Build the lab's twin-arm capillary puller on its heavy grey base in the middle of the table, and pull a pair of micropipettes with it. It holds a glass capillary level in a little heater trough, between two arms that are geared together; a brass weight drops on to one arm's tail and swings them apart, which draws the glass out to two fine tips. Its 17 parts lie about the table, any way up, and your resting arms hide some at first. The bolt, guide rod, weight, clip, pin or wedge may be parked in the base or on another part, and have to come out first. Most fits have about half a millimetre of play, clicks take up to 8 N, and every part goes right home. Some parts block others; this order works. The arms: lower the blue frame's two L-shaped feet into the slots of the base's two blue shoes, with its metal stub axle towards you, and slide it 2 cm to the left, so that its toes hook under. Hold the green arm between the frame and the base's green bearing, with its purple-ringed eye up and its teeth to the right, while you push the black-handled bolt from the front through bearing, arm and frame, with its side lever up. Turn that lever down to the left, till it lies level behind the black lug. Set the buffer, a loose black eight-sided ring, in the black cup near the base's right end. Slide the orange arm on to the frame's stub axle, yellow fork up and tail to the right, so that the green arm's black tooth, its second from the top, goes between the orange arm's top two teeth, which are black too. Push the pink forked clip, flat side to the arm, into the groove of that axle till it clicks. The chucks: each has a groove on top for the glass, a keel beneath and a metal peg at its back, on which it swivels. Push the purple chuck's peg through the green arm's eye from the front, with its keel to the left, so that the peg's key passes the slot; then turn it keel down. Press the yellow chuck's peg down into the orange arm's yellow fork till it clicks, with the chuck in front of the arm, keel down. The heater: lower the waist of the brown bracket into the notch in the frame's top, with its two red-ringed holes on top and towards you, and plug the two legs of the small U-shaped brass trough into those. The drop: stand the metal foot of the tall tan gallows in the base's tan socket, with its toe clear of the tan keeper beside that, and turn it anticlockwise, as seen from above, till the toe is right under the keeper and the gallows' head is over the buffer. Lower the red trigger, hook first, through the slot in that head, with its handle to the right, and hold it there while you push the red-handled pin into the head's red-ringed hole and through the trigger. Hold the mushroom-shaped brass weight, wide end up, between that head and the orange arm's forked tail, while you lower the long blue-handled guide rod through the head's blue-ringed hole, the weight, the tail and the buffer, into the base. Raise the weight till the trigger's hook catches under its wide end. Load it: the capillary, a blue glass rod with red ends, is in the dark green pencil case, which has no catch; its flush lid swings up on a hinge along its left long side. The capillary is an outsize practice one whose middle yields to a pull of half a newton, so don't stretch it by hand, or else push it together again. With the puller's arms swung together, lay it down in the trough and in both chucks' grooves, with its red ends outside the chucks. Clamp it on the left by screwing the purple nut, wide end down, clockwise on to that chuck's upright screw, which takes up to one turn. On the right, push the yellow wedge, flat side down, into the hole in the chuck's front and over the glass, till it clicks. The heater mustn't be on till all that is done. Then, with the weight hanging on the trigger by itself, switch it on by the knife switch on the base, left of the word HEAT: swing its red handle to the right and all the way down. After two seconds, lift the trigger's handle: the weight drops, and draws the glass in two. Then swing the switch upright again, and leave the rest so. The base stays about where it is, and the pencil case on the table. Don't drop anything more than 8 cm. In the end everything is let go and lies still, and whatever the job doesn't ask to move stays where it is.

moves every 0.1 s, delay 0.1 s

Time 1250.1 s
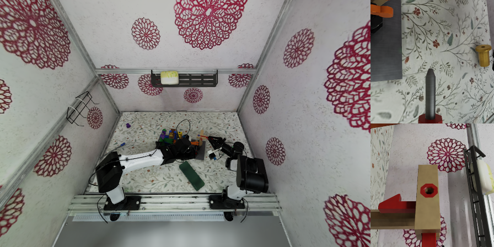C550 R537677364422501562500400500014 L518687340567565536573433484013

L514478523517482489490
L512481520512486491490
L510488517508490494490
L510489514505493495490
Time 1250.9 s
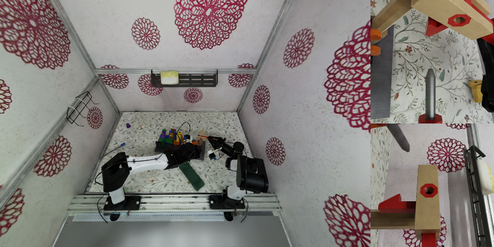C550 R537677364422501562500400500014 L523685346564553555571432483013

L511488508502497496490
L508488507502497496490
L505490505502497496490
L505490505502497497490
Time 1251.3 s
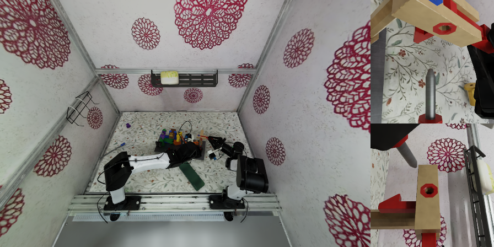C550 R537677364422501562500400500014 L525684347565552556570431483013

L505490505502497497490
L505490505502497497490
L504490505502497496490
L505490505502497496490
L504491504501497497490
L504491504501498497490
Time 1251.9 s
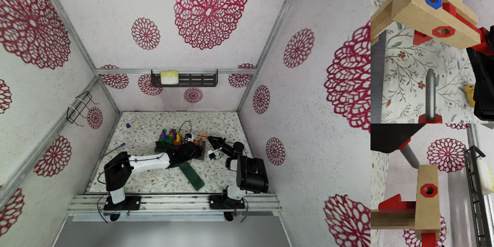C550 R537677364422501562500400500014 L525684348564552556570431483013

L504492503501498497490
L504493503501498497490
L503493503501498497490
L503493503501498497490
L503493502501498497490
L504493503501498497490
L503493503501498497490
L503493503501498498490
L503493503501498498490
L503493503501498497490
L503494502501498498490
L503494502501498498490
L503494502501498498490
L503494502
L503494502
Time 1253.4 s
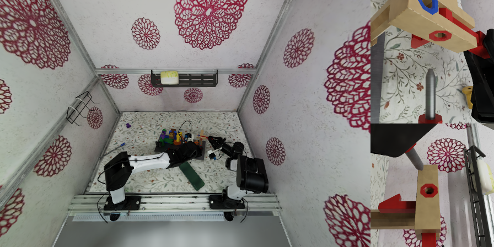C550 R537677364422501562500400501014 L525683348564551557570431484013

L503495502
L503496501
L502497500
L502498500
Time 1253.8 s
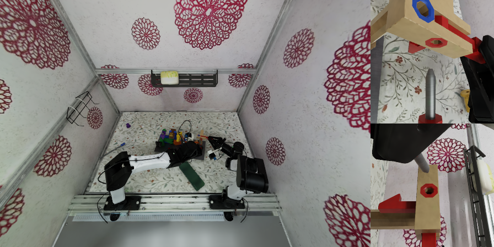C550 R537677364422501562500400501014 L525682349564551558570430484013

L502498500
L502498500
L500498500498502500490
L499498501497504501490
L499498499495506502490
L497499499494508502490
L497500499493509503490
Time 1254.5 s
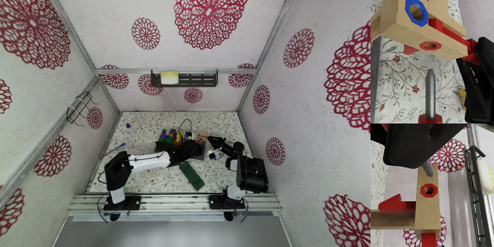C550 R537677364422501562500400501014 L526681350565552555569429485013

L497500497493510503490
L498499496493510503490
L498499495493510503490
L498500494492510503490
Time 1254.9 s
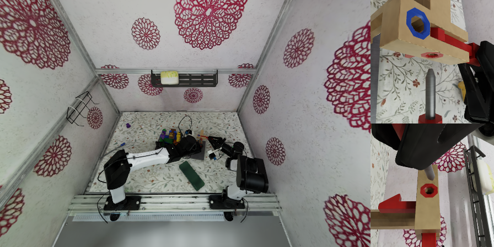C550 R537677364422501562500400501014 L525680350567556548569429485013

L498501494492511503490
L497502495492511503490
L497504495492511504490
L497505494492511504490
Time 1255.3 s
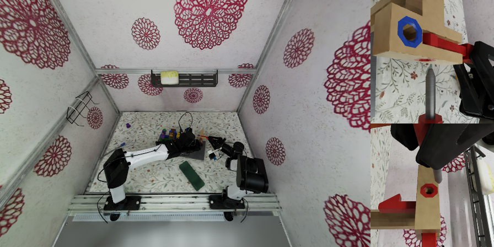C550 R537677364422501562500400501014 L525678351570559541569429485013

L498504494492511504490
L497504493492511504490
L497503494492510504490
L497504495493508503490
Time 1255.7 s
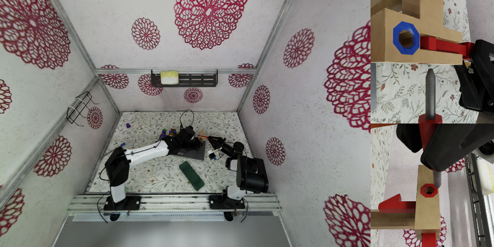C550 R537677364422501562500400501014 L525678351571563531570430484013

L497505495495507502490
L497506496497505502490
L498506497498504502490
L499504498498504501490
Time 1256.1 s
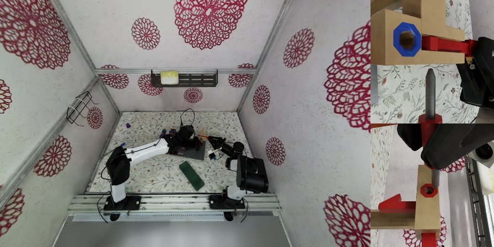C550 R537677364422501562500400501014 L524678351571565528570430484013

L499503498498503501490
L499501498498503500490
L499501498499503500490
L499501498499503500490
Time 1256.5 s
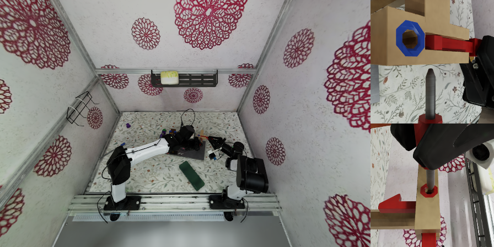C550 R537677364422501562500400501014 L524679351571565527570431484013

L498501499
L498501499
L498501499
L499501498
L499501498
L499501498
L499501498
L499501498
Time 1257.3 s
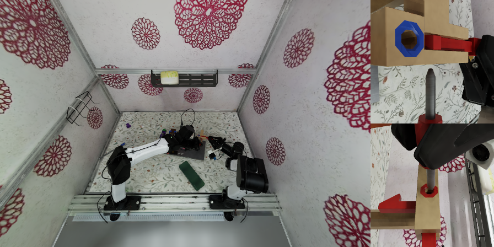C550 R537677364422501562500400501014 L524679351571565526570430484013

L499501498
L499501499
hold
hold
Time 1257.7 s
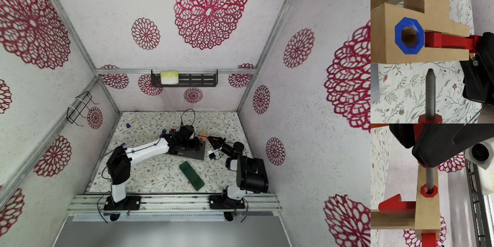C550 R537677364422501562500400501014 L524679350571566525570430483013

hold
hold
hold
L500500501
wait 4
L500500502
L500500502
L500500503
L500500503
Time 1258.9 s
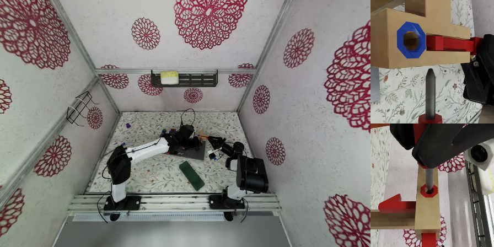C550 R537677364422501562500400501014 L524679351571566525570430483013

L500500503
L500500503501499500490
L500500502
L501500502
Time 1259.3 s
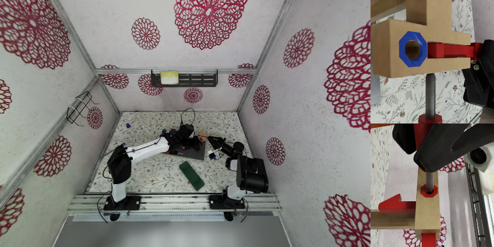C550 R537677364422501562500400501014 L524679352571566525570430483013

L501500503
L501500503
L501499504
L500499504
L500499504
L499500503
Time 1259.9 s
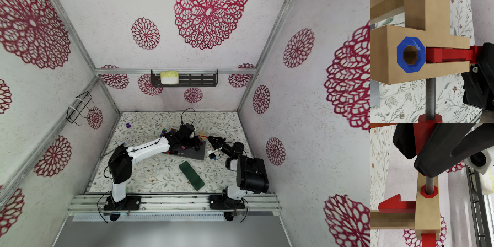C550 R537677364422501562500400501014 L524679353571565525570430483013

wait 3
L501499504
L501499507
L501499508
L501500509
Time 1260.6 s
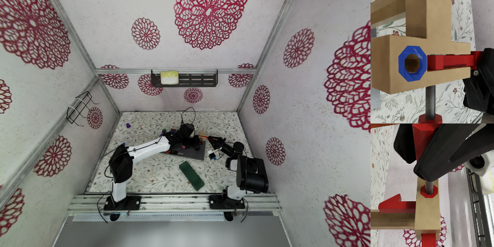C550 R537677364422501562500400501014 L525679354571566525570430483013

L502499508500501500490
L502500508
L501500508
L501500507
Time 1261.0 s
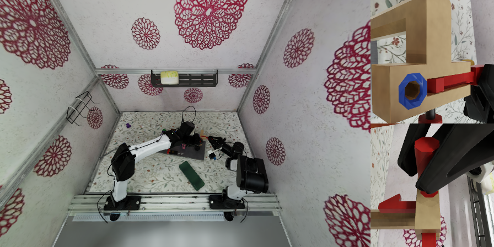C550 R537677364422501562500400501014 L525679357571565525570431483013

L501500506
L501500503
hold
hold
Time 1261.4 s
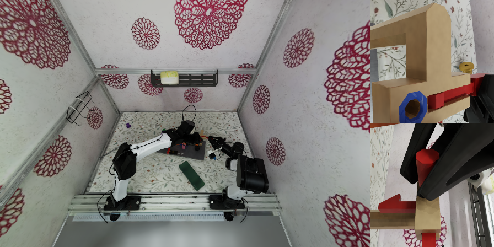C550 R537677364422501562500400501014 L526679359571565525570430483013

hold
L499499502500499499490
L499498505501498499490
L498496508502498499490
L498495510502497499490
L498494513503496498490
L498493514504496498490
L498493514504496498490
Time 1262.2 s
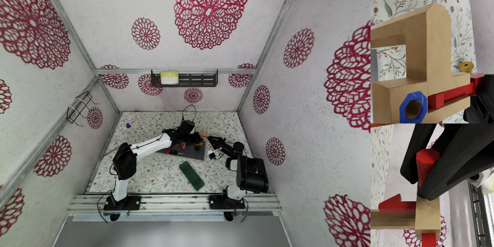C550 R537677364422501563500400501014 L526679359572565525570430483013

L498493514504496498490
L498493514504496498490
L498493513504496498490
L499494510503497498490
L499496507502498499490
L500497504
L500497504
L501498501500499499490
L501499499500500500490
L501500497499501500490
L501500497
L501500497
L501500498
L501500498
L501500498
L501500498
L501500498
L501500498
hold
L501500498
L501500498
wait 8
R500500500500500500514 L500500499500500500514
R500500500500500500511 L499500500500500500511
R500500500500500500509 L499500501500500500509
hold
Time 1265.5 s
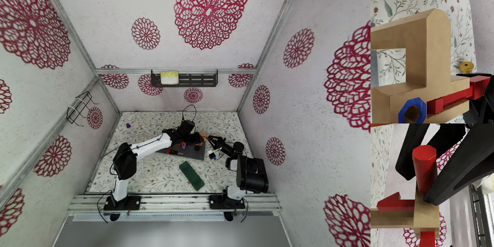C550 R537677364422501563500400501024 L526679359571565525570430483024

hold
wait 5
R510500492 L491492498
R519500485 L481485496
R526501479 L473477494
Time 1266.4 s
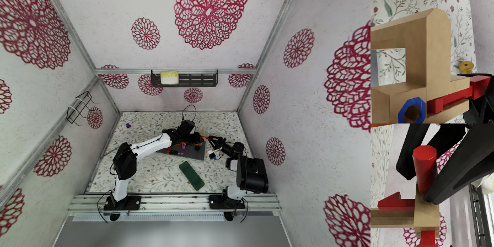C550 R538677363423501563500400501024 L526679359571566524570430483024

R525501477500499500500 L466470492501499501500
R516501481497499500500 L462462494505499505500
R508501485495500501500 L460463496509500510500
R502501491496500501500 L466474498508500511500
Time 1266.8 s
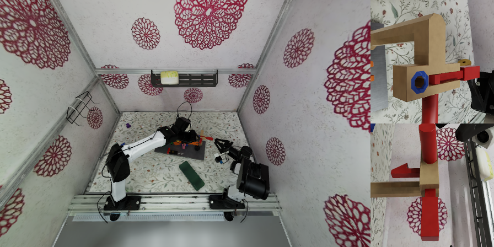C550 R547677358425501566500400502024 L518671358570566525571432482024

R503506494493502502500 L462477502509499514500
R506510496491505503500 L456477505509499517500
R507508496491506502500 L454476505509499517500
R510508496490508502500 L449475506510500518500
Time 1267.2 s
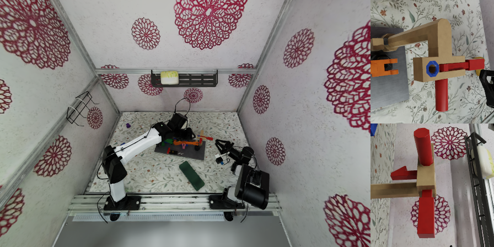C550 R547677356426503567502400506024 L510665359563572529578442477024

R513510497488510503500 L445479504509501520500
R514512498487510504500 L445483503508502520500
R514514498485511504500 L443487504507502521508
R515515498484512505500 L441490503505503521508
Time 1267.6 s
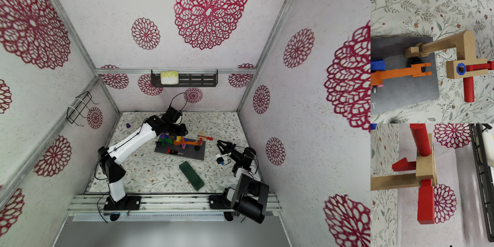C550 R550677355431507572504401514024 L498660362551579534586457472025

R516513498484513504500 L440492503505504522505
R517512498484513504500 L440494503504505521506
R517512498484513504500 L441498502502505521506
R518510499484513504500 L441500502501506521500
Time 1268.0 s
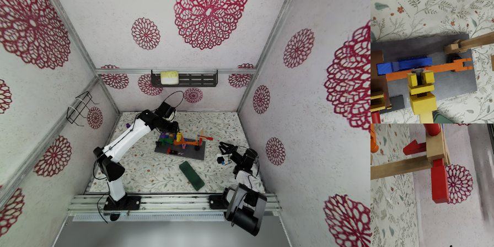C550 R555680353441516579512405529024 L481658366536586536591476467037

R514507500488510503500 L454499499501505516500
R514506500488510503508 L455503499500506516505
R515506499488511503508 L454506499498506516505
R517504499488512502505 L447507502498506517500
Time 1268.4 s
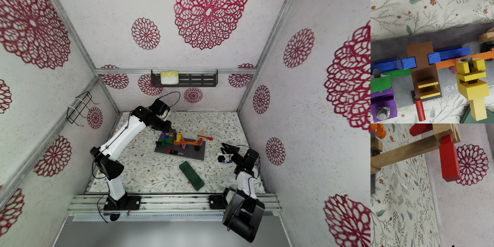C550 R558683352448525582518410539032 L468659368526590534592488462041

R514502499490510502500 L456505501498505514500
R514503499489510503506 L457508501497506514500
R515504498488510503506 L457510500496507514500
R516503498488512503500 L452513502495507515500
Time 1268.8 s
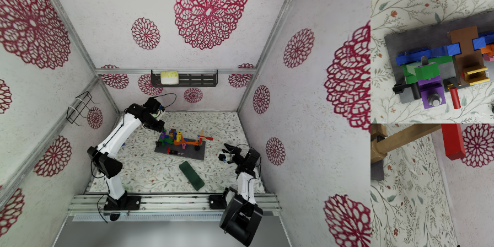C550 R561684351455532583524415546037 L456660370518593532590497457041

R513501499490510503500 L459513501496506513500
R513502498490510503507 L460517500494506513500
R515502498489511503507 L460521500492508513500
R517502497488512503500 L453526500490508515500
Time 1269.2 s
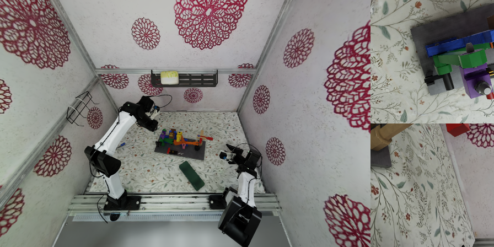C550 R564686350461539584530420551042 L446661373512594531588504453041

R514500498491510502500 L460524498491506513500
R514501497490510503506 L461525497490507512500
R514502497489510503506 L461525496490508511500
R516501497488512503500 L455527498489508512500
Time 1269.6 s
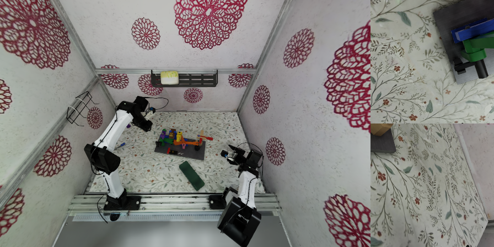C550 R568687349469548582538427557050 L434667376505597525584510447041

R514501498490510503500 L462525496490506511500
R514503497489510503500 L463525495489507510500
R515504496489511504500 L463526495488508509500
R516503496488512504500 L456529496487508509500
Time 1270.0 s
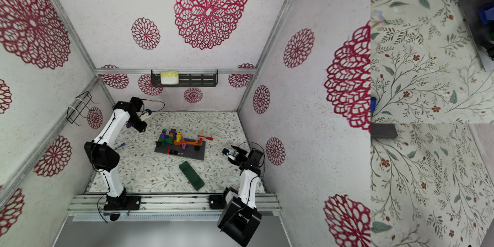C550 R571688348474555580544433560050 L424671378499598521581513443041

R514501497490510503500 L463525494488506508500
R514502497490510503505 L465525493489507508500
R515502496489511503505 L465525493488508507500
R516503496488512503500 L460528494487508507500
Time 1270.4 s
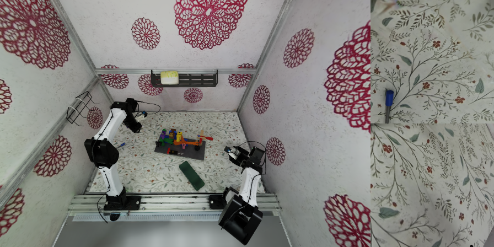C550 R574689347481563575553442562054 L412678379494599514576514436041

R513501497490510502500 L465526494488506506500
R513502496490510503500 L466524495489507506500
R514502496489511503500 L466522496489508505500
R516502496488512503500 L462525497488508505500
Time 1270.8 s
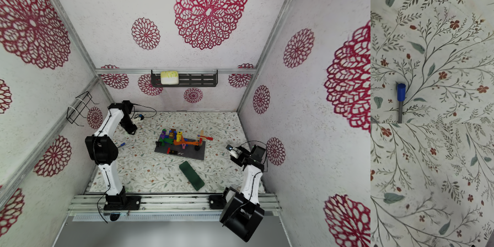C550 R577691345486571569560450563054 L401685381490599506572511431041

R513501497491510502500 L467521496490506504500
R513502496490510503500 L467521494489507504500
R514503495488511503500 L467520494489508504500
R516502495487512503500 L465522495488508503500
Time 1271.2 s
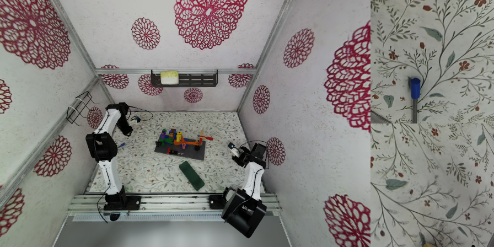C550 R580692344490576564566457561054 L392691382488599500568509427041

R519503494485515504500 L465524493487507503500
R521505491483517505500 L468522491487507503500
R523507490481519505500 L480513488489505502500
R523507488480519505500 L490506487491504501500
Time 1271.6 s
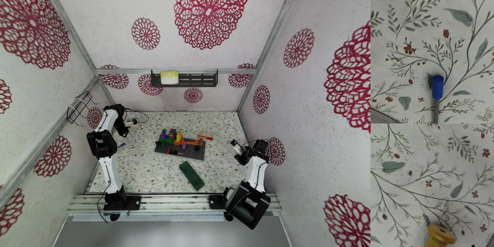C550 R585693343495585553576469557054 L381698385486599495564506423041

R523508487479520505500 L497502486493502501500
R523507487478520506500 L499501486493501500500
R521508487479519506500 L499502486493501500500
R518507486481518505500 L499502486493500500500
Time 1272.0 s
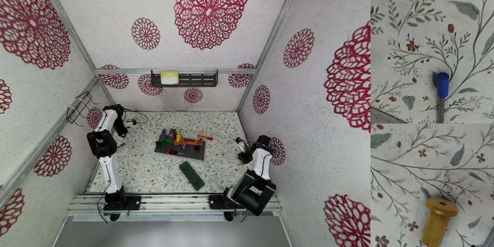C550 R592695342498593535587484547054 L380699385485599494562505422041

R514506486484515504500 L499502486494500501500
R511504488486512503500 L499502486494500501500
R510503490488510503500 L499502486494500500500
R510502491488510503500 L499502486494500500500
